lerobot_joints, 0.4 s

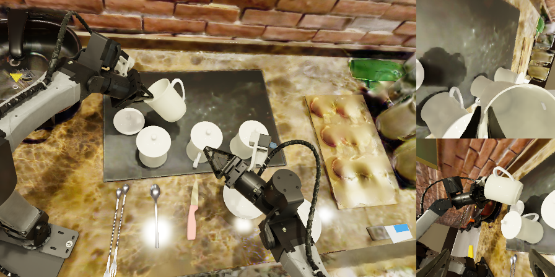R joints 30 63 37 14 -30 56, 270 -54 255, 48 86 -18, 33 -36 -87, 93. L joints -8 96 75 -32 35 -49, 408 156 178, 40 -64 -66, 30 -58 75, 9. Camera 1 14 862, 45 -7 -89, 25 -95 20
{"right_j1.pos": 30.1, "right_j2.pos": 63.1, "right_j3.pos": 37.1, "right_j4.pos": 14.1, "right_j5.pos": -30.2, "right_j6.pos": 56.5, "right_grip.pos": 99, "left_j1.pos": -8.0, "left_j2.pos": 96.4, "left_j3.pos": 75.0, "left_j4.pos": -32.3, "left_j5.pos": 35.2, "left_j6.pos": -48.8, "left_grip.pos": 10}

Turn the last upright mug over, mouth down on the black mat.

{"right_j1.pos": 29.5, "right_j2.pos": 67.0, "right_j3.pos": 30.9, "right_j4.pos": 38.9, "right_j5.pos": -26.6, "right_j6.pos": 81.6, "right_grip.pos": 100, "left_j1.pos": -12.6, "left_j2.pos": 81.6, "left_j3.pos": 59.1, "left_j4.pos": -7.1, "left_j5.pos": 40.1, "left_j6.pos": -82.2, "left_grip.pos": 0}
